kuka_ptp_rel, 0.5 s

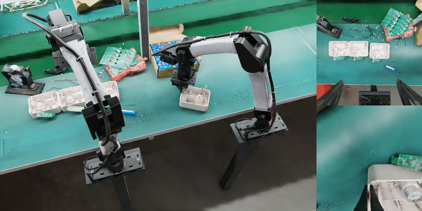R joints 45 115 85 -62 -2 75, 252 -42 45, -5 1 -100, -49 -87 2, 3. L joints 12 78 99 -86 6 12, 273 353 301, 44 0 -90, -1 -100 -1, 92. Camera -443 269 1004, 55 -16 -82, -27 -96 0

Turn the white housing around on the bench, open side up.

R: PTP_REL {A1 1.51, A2 -1.94, A3 -2.69, A4 0.35, A5 -0.15, A6 -18.68}
R: GRIP(0.0)
